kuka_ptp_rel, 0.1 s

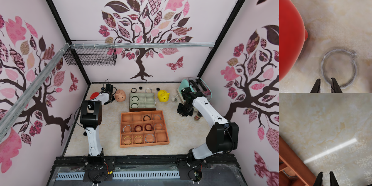R joints 6 89 74 -70 0 33, 285 -276 133, 8 1 -100, -45 -89 -5, 12. L joints -4 120 84 -26 -17 -31, 495 330 35, 45 29 -85, 54 -84 0, 17. Camera -123 47 883, 64 -1 -77, -1 -100 0

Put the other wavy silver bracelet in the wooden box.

R: GRIP(11.5)
L: PTP_REL {A1 -0.04, A2 0.02, A3 0.02, A4 -0.03, A5 -0.06, A6 0.08}
L: GRIP(16.6)
